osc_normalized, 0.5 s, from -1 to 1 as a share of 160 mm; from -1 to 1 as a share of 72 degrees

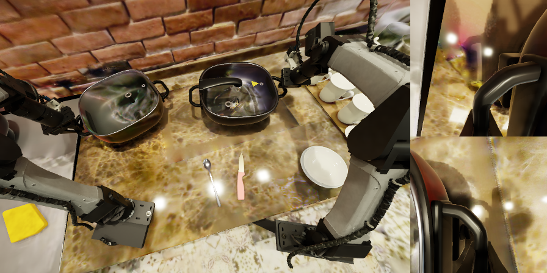R 547 -234 113, 41 17 -89, 21 -97 -9, 14. L 256 566 106, 12 0 -99, 67 -74 8, 13. Camera 57 -1 567, 43 11 -90, 14 -99 -6

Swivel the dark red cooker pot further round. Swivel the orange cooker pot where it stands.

[-0.353, -0.012, 0.008, -0.004, -0.003, -0.227, 1.00, -0.088, -0.083, -0.005, -0.002, 0.002, 0.094, 1.00]
